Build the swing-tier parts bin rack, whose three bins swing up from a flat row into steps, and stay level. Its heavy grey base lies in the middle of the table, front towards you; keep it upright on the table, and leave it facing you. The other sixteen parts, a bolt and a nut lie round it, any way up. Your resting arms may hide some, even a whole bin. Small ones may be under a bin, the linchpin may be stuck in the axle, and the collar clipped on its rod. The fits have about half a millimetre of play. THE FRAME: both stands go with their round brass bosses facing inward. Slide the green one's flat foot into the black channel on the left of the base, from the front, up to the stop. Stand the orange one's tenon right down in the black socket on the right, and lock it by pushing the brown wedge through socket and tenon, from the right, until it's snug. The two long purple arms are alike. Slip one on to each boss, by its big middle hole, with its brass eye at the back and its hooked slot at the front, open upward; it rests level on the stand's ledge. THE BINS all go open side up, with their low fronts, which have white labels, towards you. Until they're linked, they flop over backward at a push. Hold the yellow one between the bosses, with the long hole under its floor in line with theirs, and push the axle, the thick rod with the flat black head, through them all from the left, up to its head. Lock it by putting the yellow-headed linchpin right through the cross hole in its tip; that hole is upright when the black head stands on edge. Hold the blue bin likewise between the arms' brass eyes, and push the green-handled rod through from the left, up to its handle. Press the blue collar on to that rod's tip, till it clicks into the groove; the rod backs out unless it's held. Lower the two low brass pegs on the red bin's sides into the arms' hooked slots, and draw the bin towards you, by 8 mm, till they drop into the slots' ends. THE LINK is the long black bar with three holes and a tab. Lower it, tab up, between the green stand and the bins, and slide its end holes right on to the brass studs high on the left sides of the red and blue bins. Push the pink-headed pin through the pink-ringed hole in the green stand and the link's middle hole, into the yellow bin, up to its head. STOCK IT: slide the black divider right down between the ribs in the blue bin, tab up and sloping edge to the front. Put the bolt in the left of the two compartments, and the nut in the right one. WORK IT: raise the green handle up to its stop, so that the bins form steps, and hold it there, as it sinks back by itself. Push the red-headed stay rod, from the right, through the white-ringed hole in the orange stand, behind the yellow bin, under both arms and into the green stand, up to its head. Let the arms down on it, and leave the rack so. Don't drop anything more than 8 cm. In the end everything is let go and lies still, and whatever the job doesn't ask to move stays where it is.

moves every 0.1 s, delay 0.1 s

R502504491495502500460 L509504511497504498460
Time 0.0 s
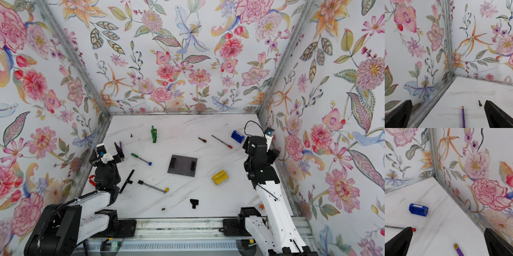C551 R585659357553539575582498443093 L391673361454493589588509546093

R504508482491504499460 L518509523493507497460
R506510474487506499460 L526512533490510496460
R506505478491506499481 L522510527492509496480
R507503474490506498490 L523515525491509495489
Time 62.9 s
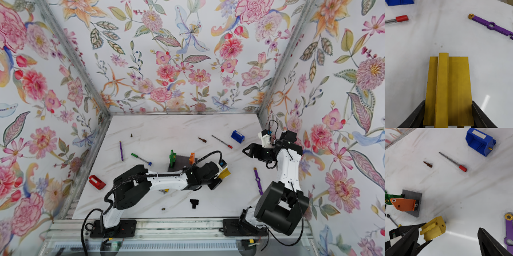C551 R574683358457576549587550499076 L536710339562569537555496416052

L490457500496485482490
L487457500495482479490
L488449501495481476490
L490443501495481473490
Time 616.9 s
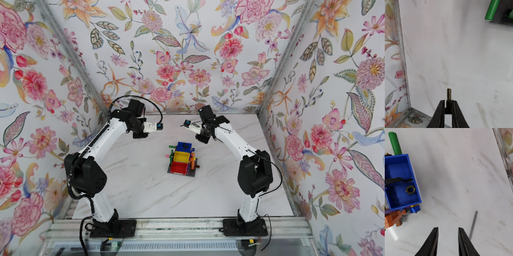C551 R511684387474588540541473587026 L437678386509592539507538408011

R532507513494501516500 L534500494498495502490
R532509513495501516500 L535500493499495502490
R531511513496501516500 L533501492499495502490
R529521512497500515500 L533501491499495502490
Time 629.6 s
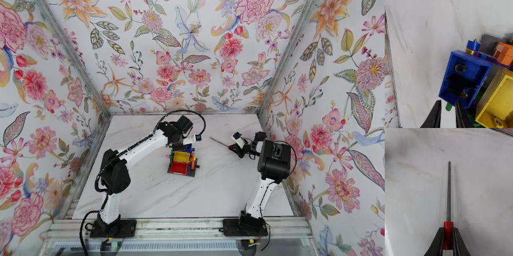C551 R560720390431557544558508581013 L484688377508591541512540409019

R489475463495484501490 L495486496496501502500
R489470462495485503490 L490496496491506500500
R488465461496485505490 L487504495487510499500
R489463464496486505490 L488505496486512497500
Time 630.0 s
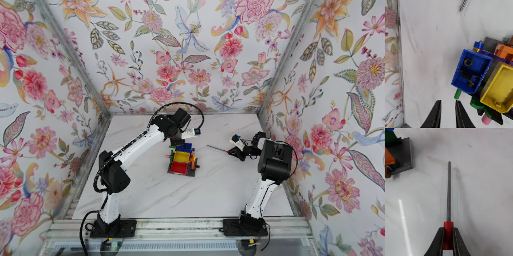C551 R556716380425560527544515588013 L482678377511591541513539409019

R488458464497486506490 L490503497487514494516
R487455462497486508490 L494505494487517492516
R487455464497488508490 L497507492488517492509
R480458464497488510490 L496500493490519489500
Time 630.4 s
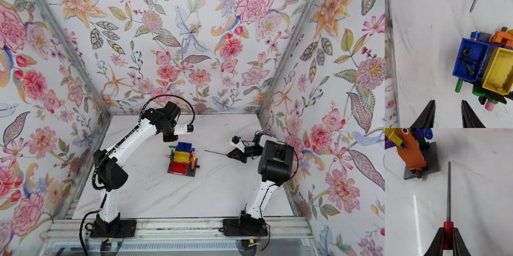C551 R553709370419558514531521593013 L476676379520593530508530405035

R473461464497487511490 L496494494491520486500
R475467471497489509490 L499493494493517487500
R482474479498493507490 L498488493494518485500
R489479486499496504490 L498487491495520482500
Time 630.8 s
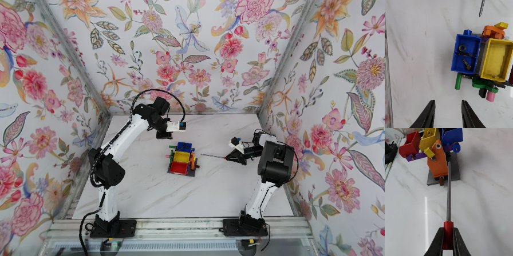C551 R547703363414551503519526595013 L472674379534592521499522403035

R494481491500498503490 L496499494493521479500
R495483492 L493513498491520477500
R496484493 L494529497490519477500
R496484493 L497541497489518476500
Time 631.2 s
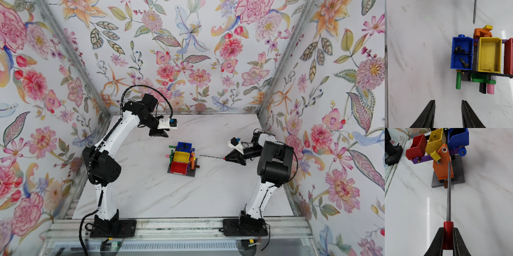C551 R546702361414550502517527595013 L468672381549586513491520402035

R496485493 L503538497491515481500
R496485494 L501539499492513478500
R496485494 L498540500493512476500
R496485494 L498534498493509480500
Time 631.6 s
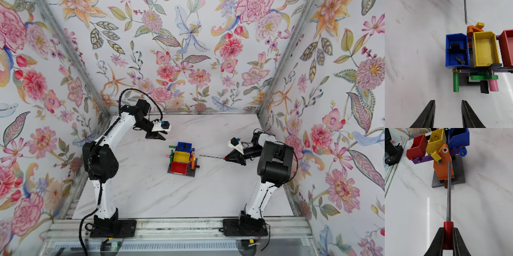C551 R546702361413550502517526595013 L464681382564577501483516403035

R496485494 L496532499494507480500
R496485494 L498527497496506479500
R497486495 L498526495496505479500
R497490496 L498524496495504483500
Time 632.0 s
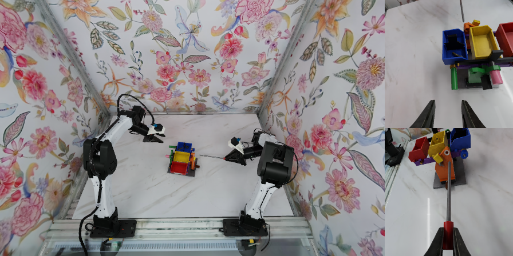C551 R546700361413549501517527595013 L459689382577563495481516403035

R499495498 L504523496496503485500
R499498499 L509521494496503486500
L511521493496503487500
L510520495496502488500
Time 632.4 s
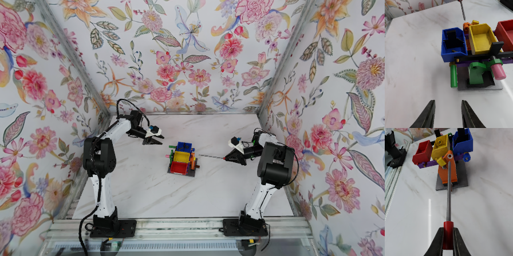C551 R545698360413549501516527595013 L458693383583555494482517403035

L509520495496501489500
L508522494495501490500
L507522495495501490500
L506518495495501491500
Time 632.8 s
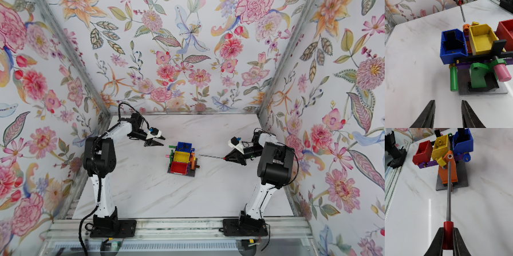C551 R545698360413549501516527595013 L459695382587549495483521404035

L505516495494501493500
L504515494493500494500
L503515493493500495500
L503515493492500495500
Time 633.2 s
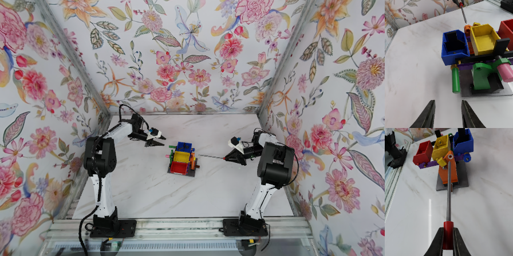C551 R545698360413549501516527595013 L460696383588547495483523404035

L503514492492501496500
L503512493492501496500
L503512493493501496500
L503512493493501496500
L503512493492501496500
L503513493492501496500
L503512493493501496500
L503512493493501496500
L503512493493501496500
L503512493493501496500
L503512493493501496500
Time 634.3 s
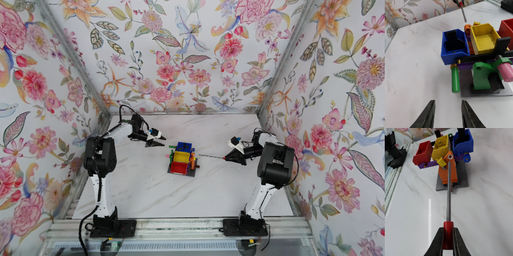C551 R545698360413549501516527595013 L460697383588547495483522404035

L502511493493501496500
L501508494495501498500
L501504495497500499500
L500501496
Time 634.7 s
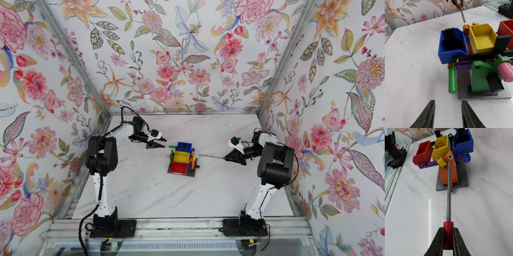C551 R545698360413549501516527595013 L461699382590544493483518403035

L500501497
hold
hold
hold
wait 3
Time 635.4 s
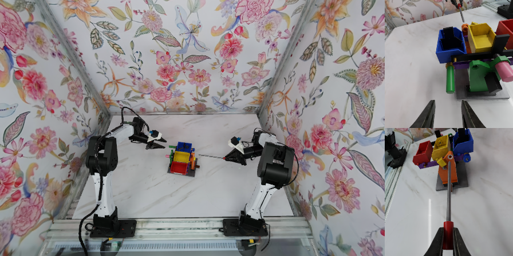C551 R545698360413549501516527595013 L461700381590543492483517403035

hold
L500498500
L500498500
L507500498500501500500
L513502497
L517503496499501499500
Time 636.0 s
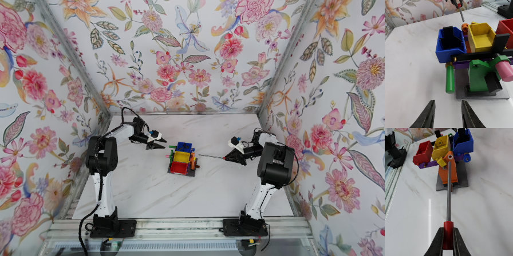C551 R545698360413549501516527595013 L461700381590543492484517403035

L518503497
L519501498
L517500500
L512498501
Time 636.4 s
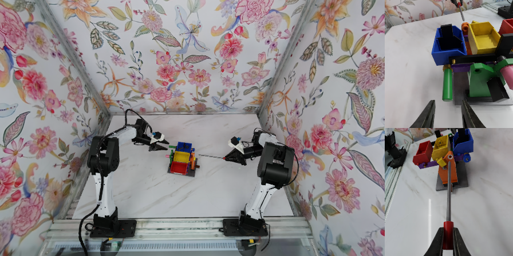C551 R545698360413549501516527595013 L465703380590543491484514402035

L511497501
L511498500
L511498499
L512498499
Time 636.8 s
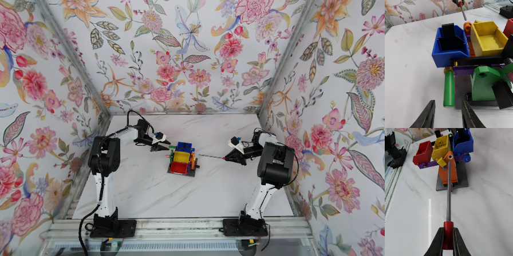C551 R545698360413549501516527595013 L466704381590542492484514402035

L513497500
L512497499
L509497499
L507496500
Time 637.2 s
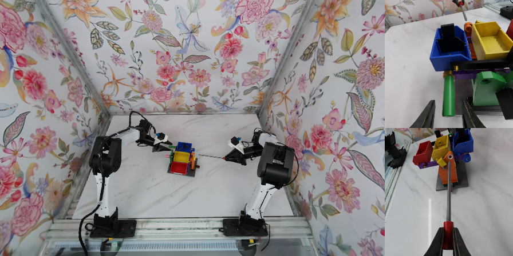C551 R545698360413549501516527595013 L469705380590542491484514402035

L505495501
L504495500
L504495500
L505495499
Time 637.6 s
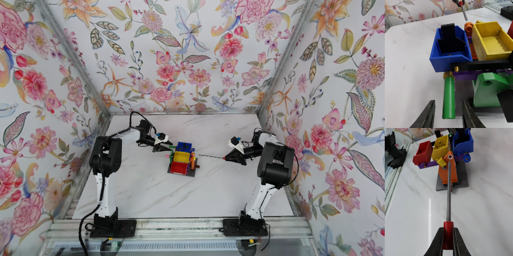C551 R545698360413549501516527595013 L470705380590542491484514402035

L504495499
L504495499
L504495499
L504495499
L504495499
L504495499
L503495500
L502496501
L500497501
L500498501
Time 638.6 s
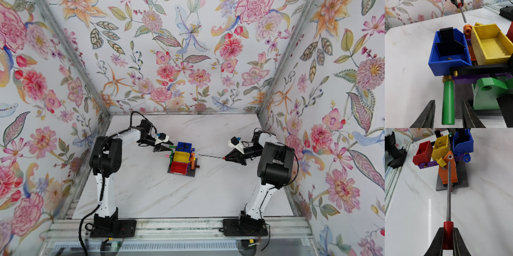C551 R545698360413549501516527595013 L470704380590542491483515403035

L500498501
L500498501
L500498501
L500498501
L500498501
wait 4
L500500501501500500465
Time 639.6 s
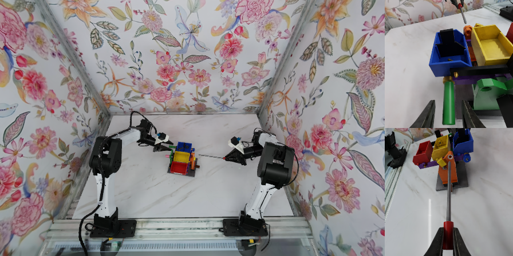C551 R545698360413549501516527595013 L470704380590542491484515403035

L500500501501500500465
L500501501501500500485
L500501501500500500488
L500501501500500501488
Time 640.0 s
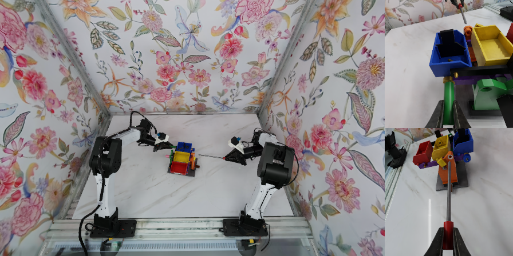C551 R545698360413549501516527595013 L471704380591542491484516403013

L500501501500500501488
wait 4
R498500501 L500498501
R495501501 L501494500
R495501501 L501494500
R494501502 L501493500
R493501503 L500491500
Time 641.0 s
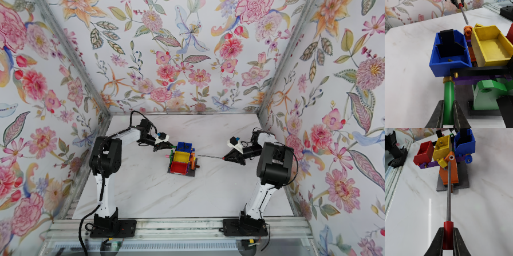C551 R544698360413549500515527595013 L471704380590543491483515403013

R494502503 L500492500
R493502502 L500490500
R492503502 L501489500
R494503501 L501489500
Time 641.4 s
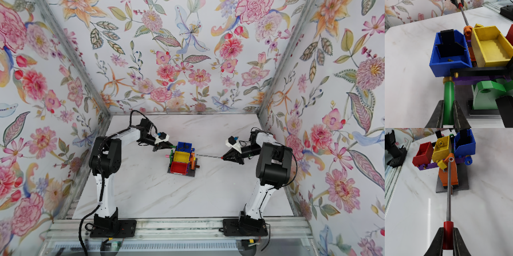C551 R542697360413549500514526596013 L470703380590543491483515402013

R496502501 L501488499
R499502501 L501487499
R499502501 L501486498
R499502501 L501485498
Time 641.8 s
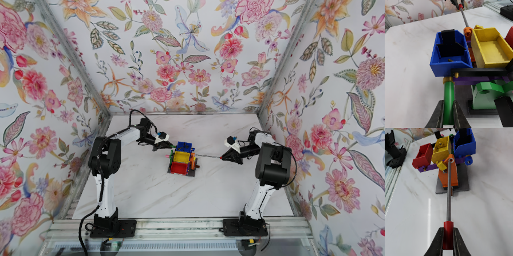C551 R541698360413550500515526595013 L470702380589544492483515402013

L501485497
L501485497
L501486497
L501486496
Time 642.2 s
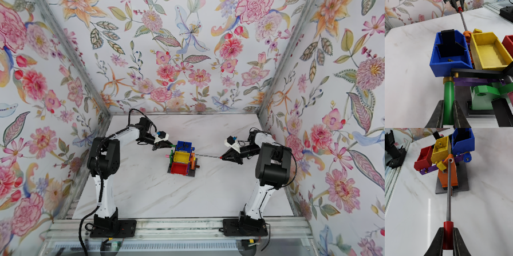C551 R541698361413550500515526595013 L470700380589544492484515403013

L501486495
L501485494
L500486494
L501487493499501497490
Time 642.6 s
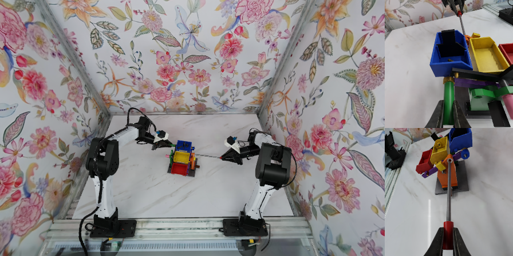C551 R541698361413549501516527595013 L470698379589544492484516403013

L501488492499501497490
L501488492499501497490
L501488491
L500488490
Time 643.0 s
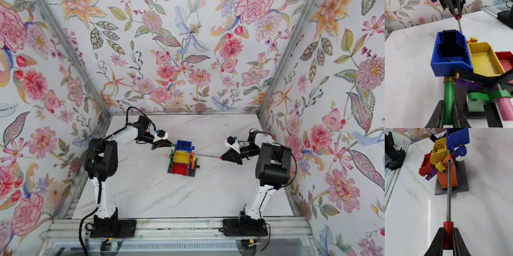C551 R541698361413549501516527595013 L470695378589544492483516403013

L500490491
L500490490
L500491490
L500491490
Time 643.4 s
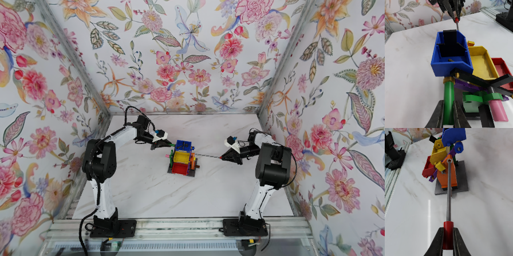C551 R541698361413549501516527595013 L470693376589544492483516403013

L500491489
L500492488499501497490
L500493489499501497490
L500494490498501497490
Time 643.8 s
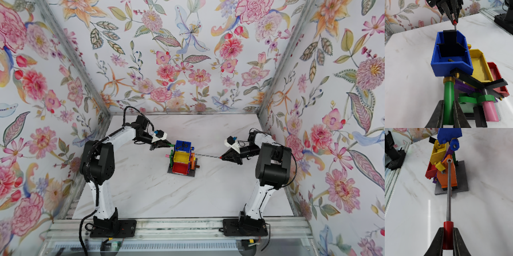C551 R541698361413549501516527595013 L469691374589544492483517403013

L500495490498501497490
L500495490498501497490
L500495488498501497490
L501496490498501497490
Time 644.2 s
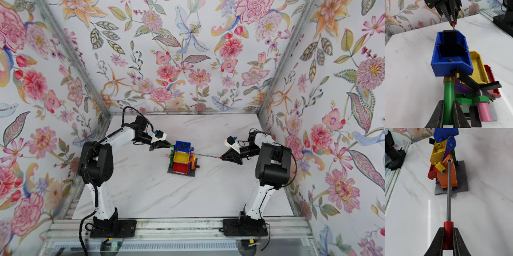C551 R541698361413549501516527595013 L469690373589544492483517403013

L501497492498501497490
L501498494498501498490
L501498495498501498490
L501498495498501497490
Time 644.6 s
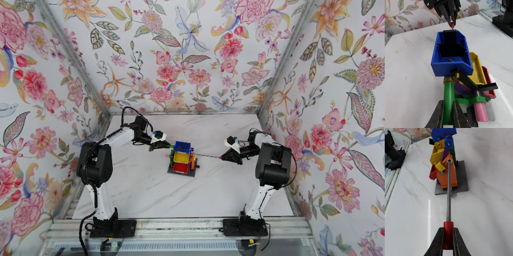C551 R540698361413549501516527595013 L469689372589544492483517403013

L501498495498501497490
L502498495498501497490
L502498495498501497490
L501498495498501498490
L501498495498501498490
L501498495498501497490
L501498495498501497490
L502498495498501497490
L502498495498501497490
L501498495498501497490
L501499495498501497490
L501499495
L502498495499501497490
L501498495499501497490
L501498495498501497490
L501498495499501497490
L501499495499501497490
L501498495499501497490
L501498495499501497490
L501498495498501497490
R498500499 L501499495498501498490
R495500498500501500490 L501499495498501498490
R495500499 L502498495499501497490
R497500501 L501498495499501497490
R499500505 L501498495498501497490
R499501504 L502498495498501497490
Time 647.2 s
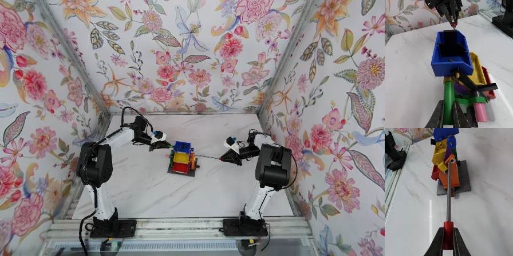C551 R540698359413549501516528594013 L469689372589544492483516403013

R499501504 L502498495499501497490
R499501504 L501498495498501498490
R499500504 L501498495498501497490
R499500504 L502499495499501497490
R499500504 L502498495
R499500504 L501499495498501497490
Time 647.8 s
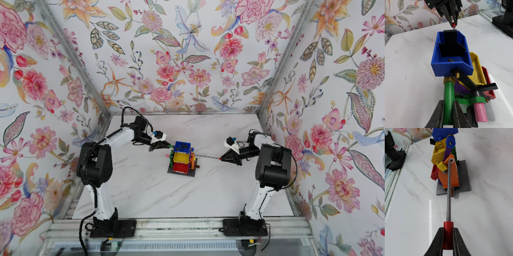C551 R540698359413549501517528594013 L469689372589544492483517403013

R499500503 L501499495498501498490
R499500503 L501498495498501498490
R499500503 L501498495498501498490
R499500503 L502499495498501497490
R499500503 L501498495498501497490
R499500503 L501499495498501498490
R499499502 L502499495498501498490
L501498495498501497490
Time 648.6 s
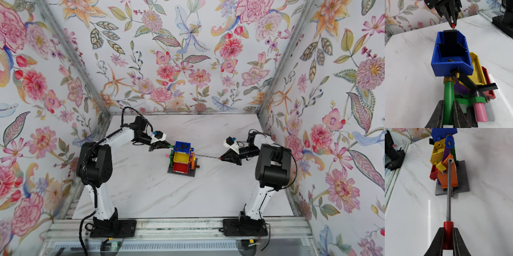C551 R539698360413549502517527595013 L469689372589544492483517403013

L501498495498501497490
L501498495499501498490
L502499495498501498490
L501499495498501497490
L501499495498501497490
L501499495498501498490
L501498495499501498490
R500500501 L501498495498501497490
L502499495498501497490
L501498495499501498490
L501499496499501498490
L501498495498501497490
L501498495498501497490
L501499495498501498490
L502498495
L502498495498501497490
L501499496498501497490
L501499495498501498490
L501499495499501498490
L501498495499501497490
L501498496499501497490
L501499495498501497490
L501499495498501498490
L501499495499501498490
L502498495499501497490
L501498496499501497490
L501499496498501498490
L501499496499501497490
L501499495499501497490
L501498496499501497490
L501498496498501497490
L501498496499501497490
L501499496499501498490
L501499496499501498490
L501498495498501497490
L501498494498501497490
L501497493498501497490
L501497492498501497490
L501497492498501497490
L501497493498501497490
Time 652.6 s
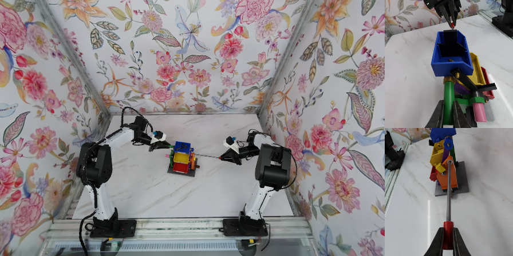C551 R539698360413549502517527595013 L469689371589544492483516403013

L501498494498501497490
L502498494498501497490
L502498494498501497490
L501498494498501497490
L501498494498501497490
L501498494498501497490
L501498494498501497490
L501498494499501497490
L501498495499501497490
